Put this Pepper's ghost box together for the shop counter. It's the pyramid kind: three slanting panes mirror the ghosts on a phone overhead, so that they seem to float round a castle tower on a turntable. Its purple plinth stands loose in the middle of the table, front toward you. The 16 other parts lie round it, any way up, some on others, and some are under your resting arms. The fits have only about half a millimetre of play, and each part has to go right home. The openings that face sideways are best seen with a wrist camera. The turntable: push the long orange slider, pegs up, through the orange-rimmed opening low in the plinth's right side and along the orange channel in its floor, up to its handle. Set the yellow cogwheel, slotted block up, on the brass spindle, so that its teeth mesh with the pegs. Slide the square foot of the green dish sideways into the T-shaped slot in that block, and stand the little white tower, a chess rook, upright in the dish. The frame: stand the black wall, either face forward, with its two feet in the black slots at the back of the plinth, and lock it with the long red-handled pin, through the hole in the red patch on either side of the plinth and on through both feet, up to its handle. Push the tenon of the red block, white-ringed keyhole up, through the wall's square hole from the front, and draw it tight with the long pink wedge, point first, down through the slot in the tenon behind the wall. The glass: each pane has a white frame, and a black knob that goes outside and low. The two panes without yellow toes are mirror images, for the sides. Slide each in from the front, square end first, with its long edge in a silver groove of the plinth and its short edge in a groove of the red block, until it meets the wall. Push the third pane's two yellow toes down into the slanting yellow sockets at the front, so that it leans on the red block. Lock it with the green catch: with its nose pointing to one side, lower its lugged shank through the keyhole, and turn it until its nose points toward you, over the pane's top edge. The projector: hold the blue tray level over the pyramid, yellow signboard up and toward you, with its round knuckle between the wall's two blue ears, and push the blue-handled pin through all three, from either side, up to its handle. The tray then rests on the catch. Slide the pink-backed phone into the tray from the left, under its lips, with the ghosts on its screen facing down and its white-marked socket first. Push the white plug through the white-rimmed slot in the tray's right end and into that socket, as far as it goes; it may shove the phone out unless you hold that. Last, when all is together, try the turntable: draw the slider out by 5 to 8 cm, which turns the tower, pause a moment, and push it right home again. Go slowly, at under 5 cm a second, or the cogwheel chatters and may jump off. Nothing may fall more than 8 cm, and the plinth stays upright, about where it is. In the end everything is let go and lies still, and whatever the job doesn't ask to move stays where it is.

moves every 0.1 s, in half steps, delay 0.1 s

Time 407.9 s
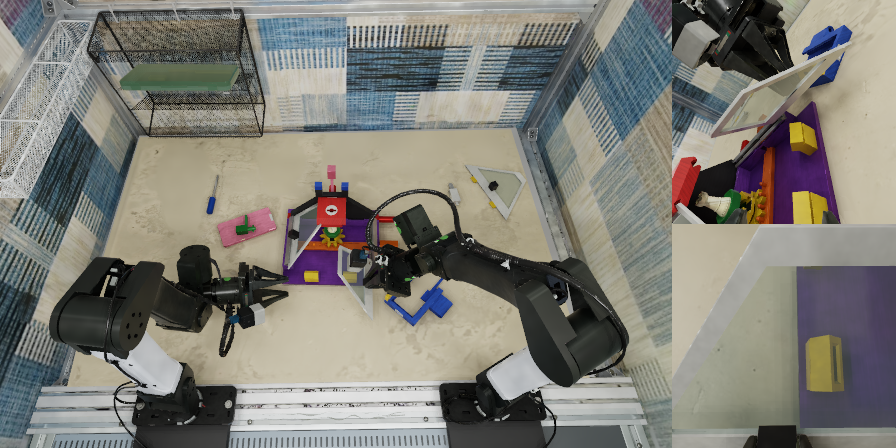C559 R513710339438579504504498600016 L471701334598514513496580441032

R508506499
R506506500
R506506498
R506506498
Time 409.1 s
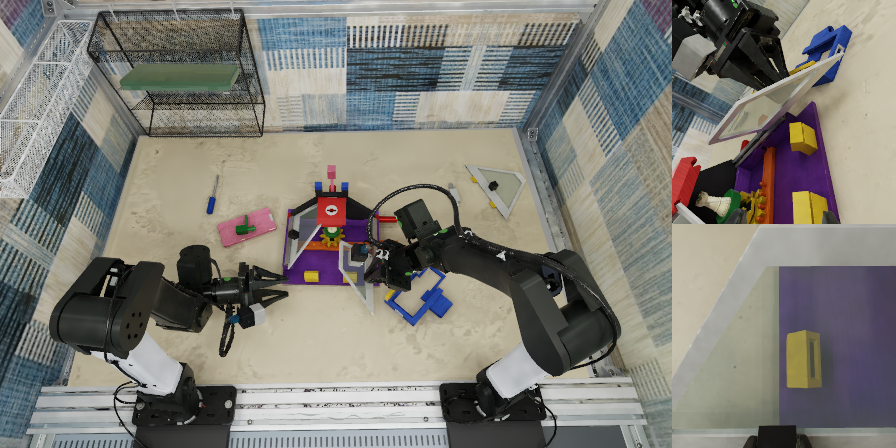C559 R514710343438579504504498600016 L471701334598514513496580441032

R505504492
R505504492
R504504494
R502502496
hold
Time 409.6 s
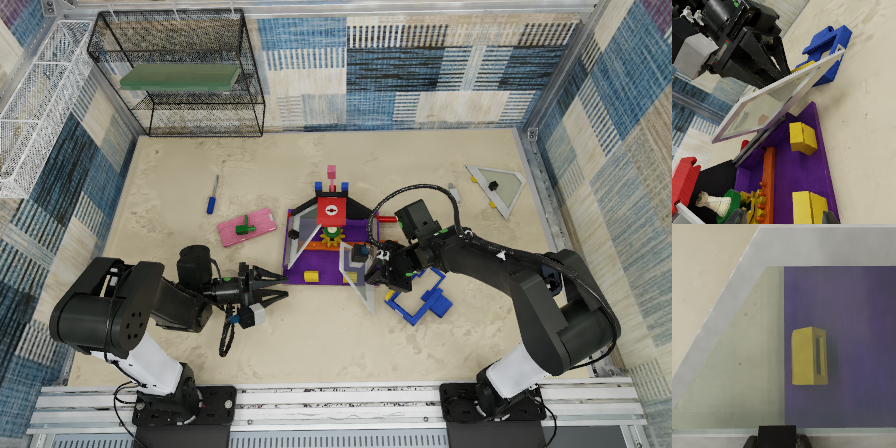C559 R514711342439579503504500600016 L471701334598514513496580441032

hold
hold
R499502508500500500508
R501502518
R502502528
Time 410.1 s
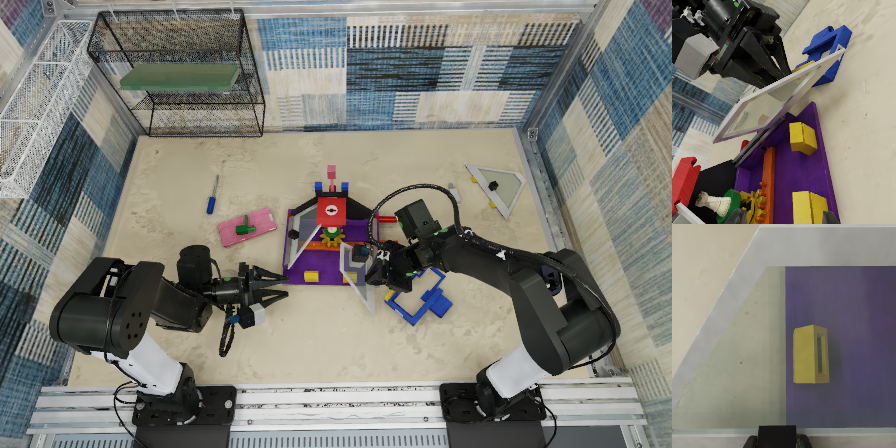C559 R514711342439579502504500600016 L471701334598514513496580441032

R502502530502502500500
R502502530
R502504528
R504504530
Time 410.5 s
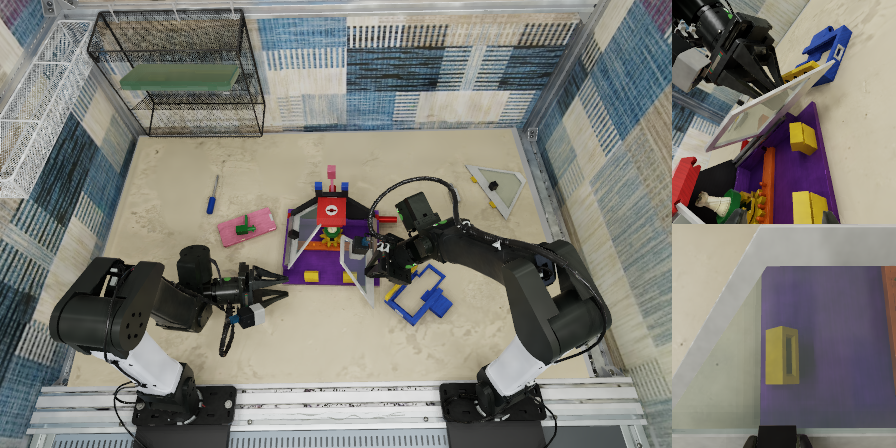C559 R514711347438579503505500600016 L471701334598514513496580441032

R504504530502502500500
R502504522
R503504516
R503504514
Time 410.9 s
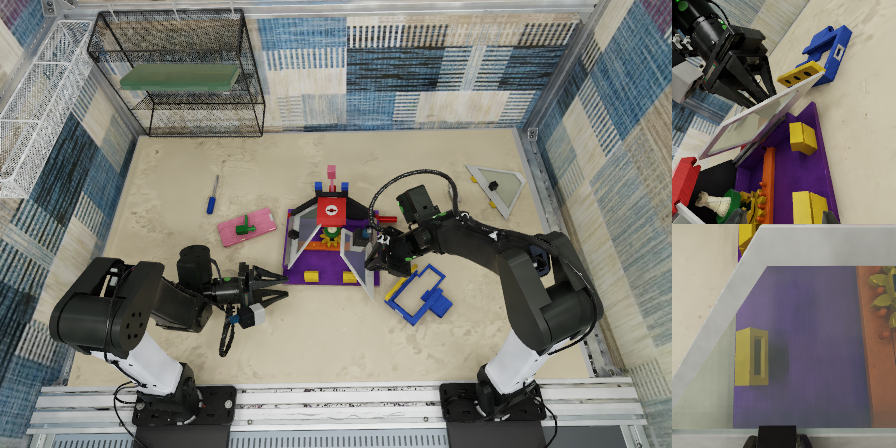C559 R514711351438578503505500600016 L471701334598514513496580441032

R503504514502502502500
R501504512502500500500
R499506510
R499506512502500494500
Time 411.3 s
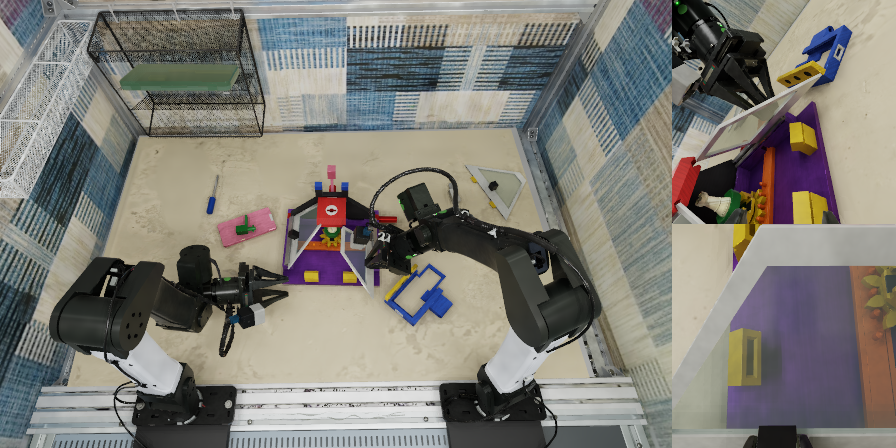C559 R514711352437577503505501600016 L471701334598514513496580441032

R499506512503500492500
R501506516505502492500
R505506516504502494500
R507506517504502498500
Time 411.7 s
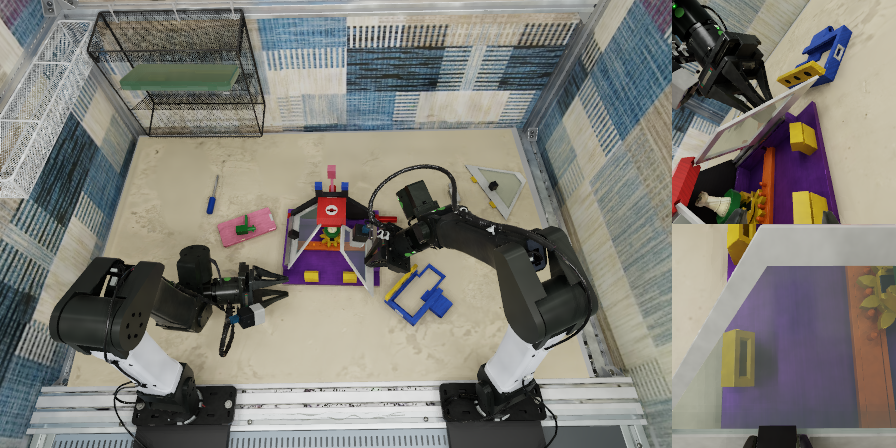C559 R514711353438578502505502600016 L471701334598514513496580441032

R505506516
R505506516
R503506518
R503506518
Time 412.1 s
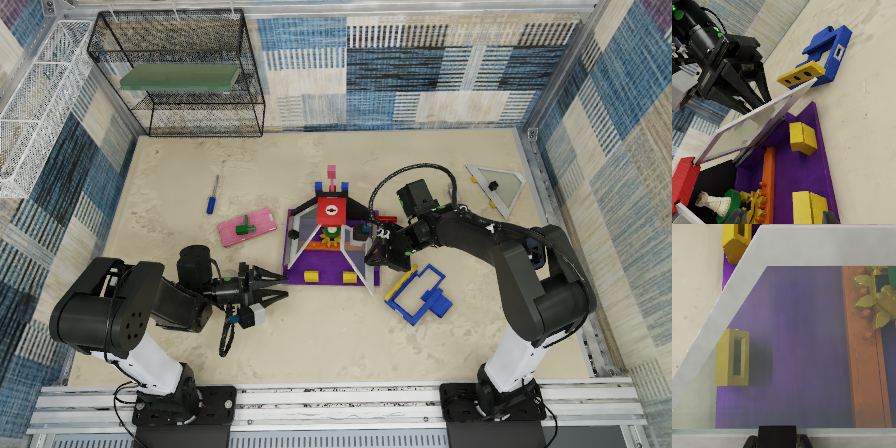C559 R514711354437578502505501600016 L471701334598514513496580441032

R503506518502504496500
R503506514504504496500
R503506512504504496500
R503506512504502496500
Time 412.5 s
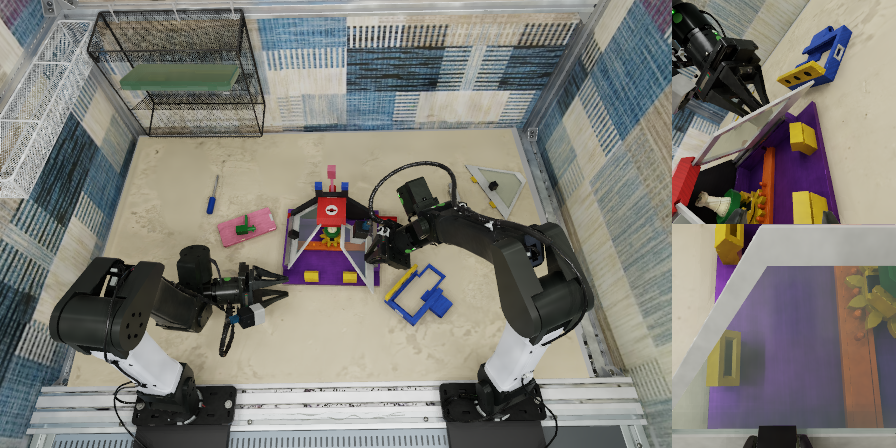C559 R514711355437578502505501600016 L471701334598514513496580441032

R503506512504502496500
R503506510504502496500
R503506510504502496500
R503506510504502496500
R503506510
R503506510
R503506508
R501506508
R502504504
R502504504
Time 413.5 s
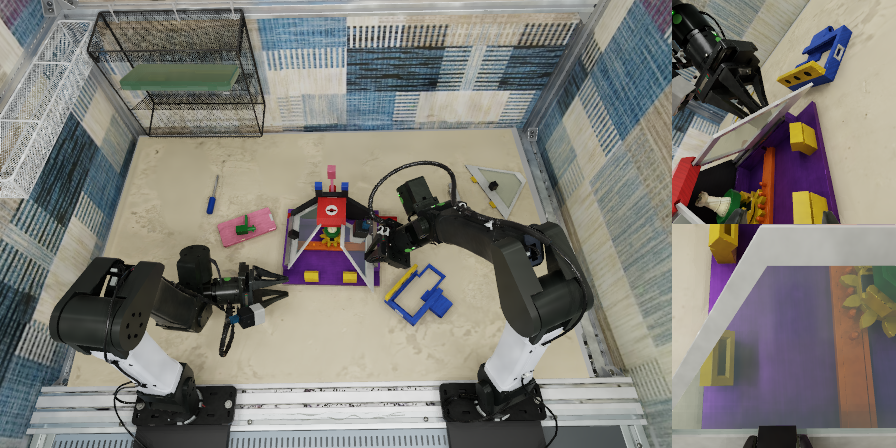C559 R515711356438578503505500600016 L471701334598514513496580441032

R502504504
R500504502
R500504502
R502504502
R502504502
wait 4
R501504510
R503504516
R502504526
R501504532
R503502536
R503502536
